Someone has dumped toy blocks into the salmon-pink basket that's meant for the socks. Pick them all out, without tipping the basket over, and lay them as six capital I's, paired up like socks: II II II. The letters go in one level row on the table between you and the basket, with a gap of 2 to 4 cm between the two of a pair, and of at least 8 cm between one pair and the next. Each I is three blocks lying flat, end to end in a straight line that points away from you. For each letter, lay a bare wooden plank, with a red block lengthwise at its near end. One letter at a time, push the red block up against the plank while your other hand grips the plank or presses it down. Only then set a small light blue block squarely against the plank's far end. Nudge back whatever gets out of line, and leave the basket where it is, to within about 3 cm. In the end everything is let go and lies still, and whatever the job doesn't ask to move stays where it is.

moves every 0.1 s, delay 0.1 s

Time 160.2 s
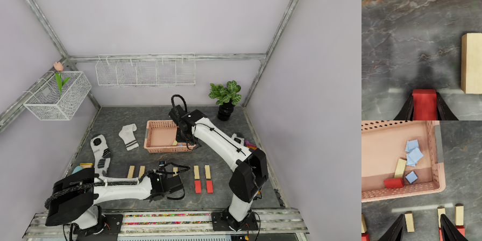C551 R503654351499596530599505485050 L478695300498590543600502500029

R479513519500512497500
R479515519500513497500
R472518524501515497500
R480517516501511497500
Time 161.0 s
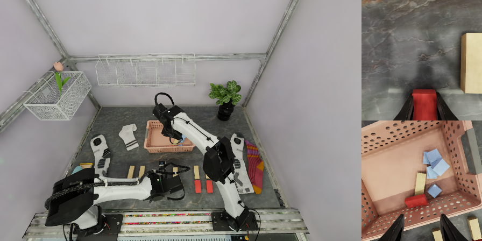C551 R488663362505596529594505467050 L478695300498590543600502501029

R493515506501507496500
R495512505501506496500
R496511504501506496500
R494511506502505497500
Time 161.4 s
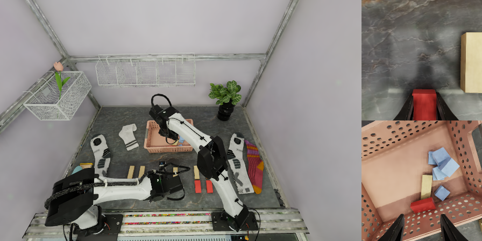C551 R484667364507596529592505462050 L478695300498590543600502500029

R495513504501505496500
R495514503501505496500
R495513504501505496500
R495513504501504496500
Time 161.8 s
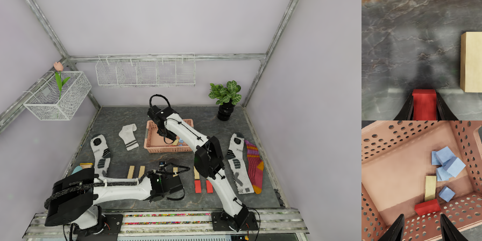C551 R482669365508596529591505459050 L478695300498590543600502500028

R497511503501504496500
R500509502501503496500
R501507501501502496500
R502506502501502496500
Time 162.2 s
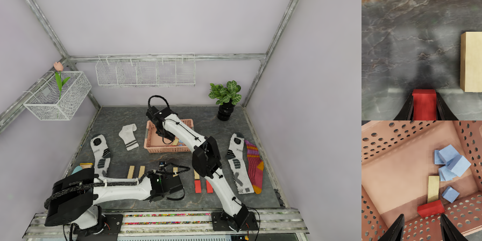C551 R481670366508596528590505458050 L478695300498590543600502500028

R502505502501502496500
R501506502501502496500
R501506502501502496500
R502508501501502496500
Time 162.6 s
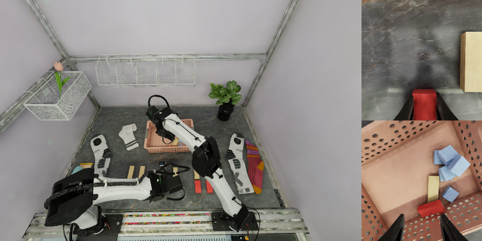C551 R481670366508596528590505457050 L478695300499590543600502500028

R502508501501502496500
R502508501501501496500
R502508501501501496500
R502508501501501496500
R501507501501501496500
R501507501501501496500
R501507501501501497500
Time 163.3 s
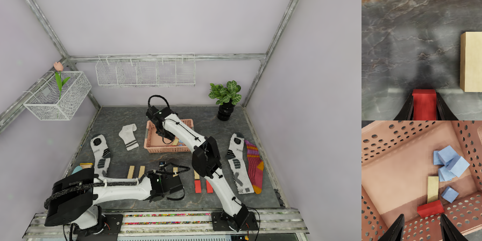C551 R481670366509595529590505457050 L478695300499590543600502500028

R501507501501501497500
R501507501500501497500
R501507501
R500506501
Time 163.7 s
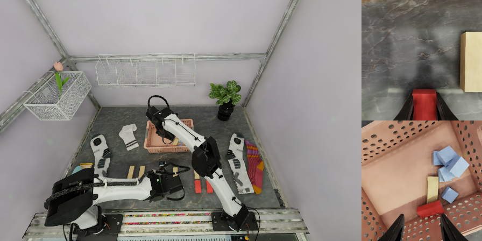C551 R481670366509595529590504457050 L478695300499590543600502500028

R500506501
R500506501
R500505501
R500505501
R501504501
R501503500
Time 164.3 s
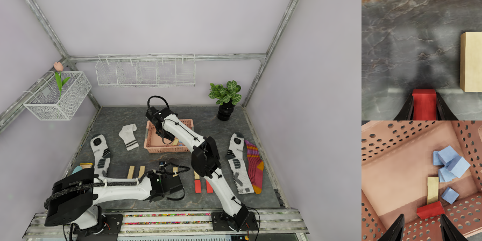C551 R481671366510595529590503457050 L478695300499590543600502500028

R501503500
R501503500
R501503500 L500499501500500500521
R501503500 L500500501500500500521
R501503500 L500500501500500500518
R501503500
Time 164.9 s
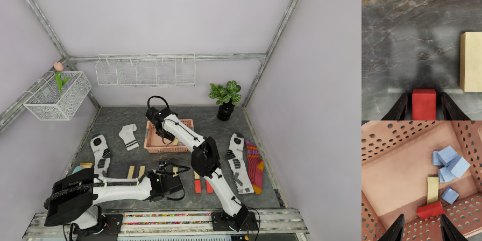C551 R481671366510595529590503457050 L478695300499590543600501500048

R501503500
R500503500
R504509501496501500500 L501492498
R507513502492501501500 L501484497
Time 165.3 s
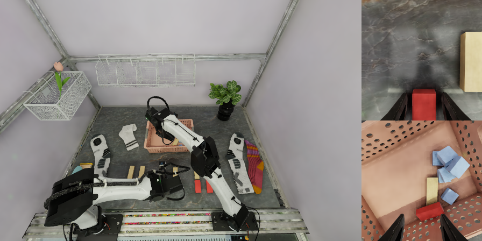C551 R482672366512595529590502457050 L478695300499590543600501500048

R512519504488501502500 L502477496
R514524504483500503500 L502474496
R519527504481500503500 L499476494
R519528502480500503500 L496477493
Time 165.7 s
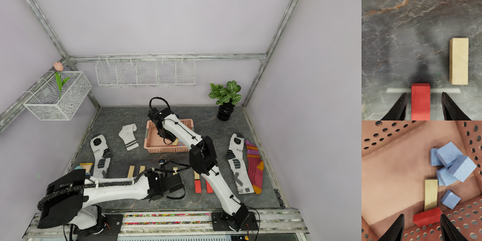C551 R484678368512597520589498455050 L479688300500590543600499500048

R513530496484499503500 L486477500498501503500
R506530493489498503500 L478475507497502503500
R502525492493497502500 L469476514496503503500
R496515498497497504500 L464479517495504503500
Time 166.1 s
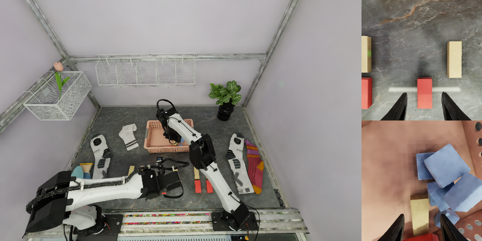C551 R490691368515599504588489454050 L476679300500590543600500500048

R493503504501498506500 L464485515494506504500
R493502504501498506500 L462491511493508504500
R494502503501499506500 L460496508493510504500
R494502503500499506500 L459498506493511504500
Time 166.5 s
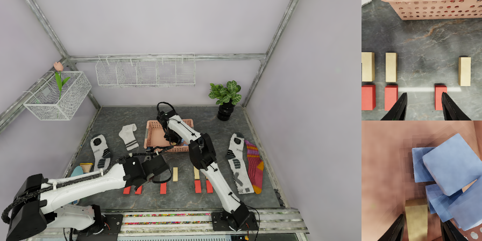C551 R491693368515599504588488455050 L465671307501591542600500499048

R494502503500499506500 L460497504494512503500
R494502503500499505500 L461496503494512502500
R494502503500499505500 L463498501495512502500
R494501502500499505500 L467500498496512501500
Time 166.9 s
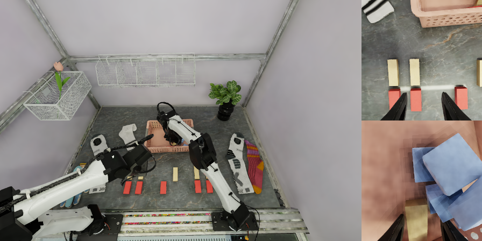C551 R491693368515599504588489455050 L450667311502592540600501494048

R494502503500499505500 L473502496496512501500
R495501503500499505500 L479503495496512501500
R495502502500499505500 L484503496497510500500
R495502502500499505500 L492505496497509500500
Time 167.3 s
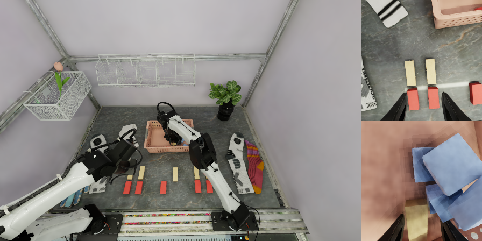C551 R491693368515599504588489455050 L440665312503592539599501489048

R495502502499499505500 L494506495497507500500
R494502502499499505500 L495505496497506499500
R494501503500499505500 L493506496497505499500
R494501503500499505500 L493505496498505499500
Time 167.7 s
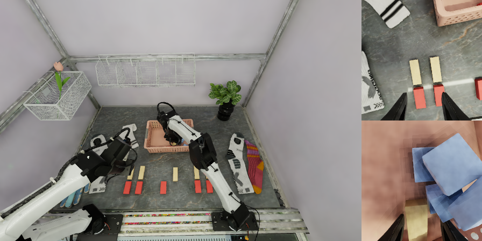C551 R491693368514599504588489455050 L436665311505592539599502484048

R494502503500499505500 L495505496498505499500
R494502503500499505500 L495505497498505499500
R494502503500499505500 L496505498498504499500
R494502503500499505500 L499505498498504499500
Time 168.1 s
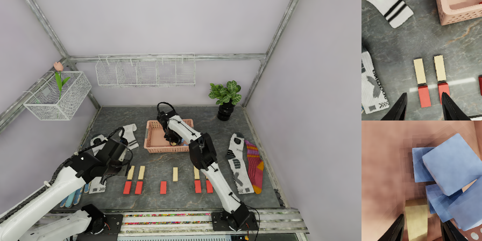C551 R491693368514599504588489455050 L433664311506592539598502482048

R494502503500499505500 L502506497498503498500
R495501502499499505500 L503506498498503498500
R495501502499499504500 L503506498498502498500
R496501501 L503506499498502498500
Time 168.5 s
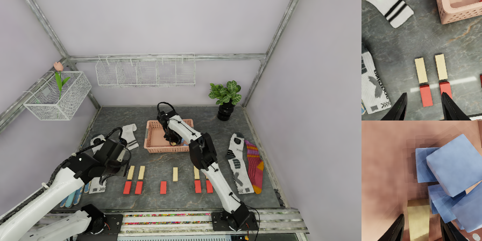C551 R490693368512599505589492455050 L432664310506592539598502480048

L503506499498502498500
R503500497 L503506499
R504500497 L503505499
R505500497 L503505499
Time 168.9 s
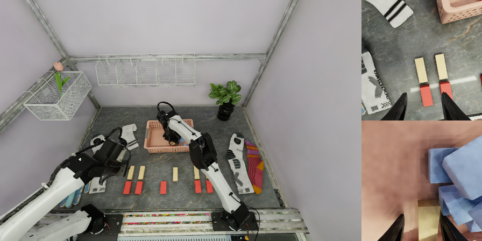C551 R487693369508600506590495456050 L432664310506592539598502479048

R506500497 L503505500
R506500497 L503505500
R505500496 L503505500
R506500496498500497500 L504505499
R506500496498500497460 L504505499
R506500496498500497460 L503505500
